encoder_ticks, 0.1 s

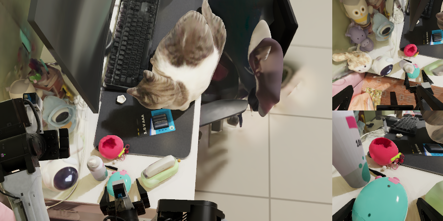R joints 78 125 48 33 64 39, 230 119 17, 94 12 -31, 13 -99 3, 90. L joints 13 77 97 -84 5 12, 274 275 306, 44 0 -90, -2 -100 -1, 95. Camera -115 27 1219, 43 -5 -90, -11 -99 0
2939,3470,2592,2425,2778,2491,90,2190,2923,3147,1094,2108,2188,95

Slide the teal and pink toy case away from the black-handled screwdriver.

2939,3474,2591,2445,2758,2482,90,2190,2923,3147,1094,2108,2188,95
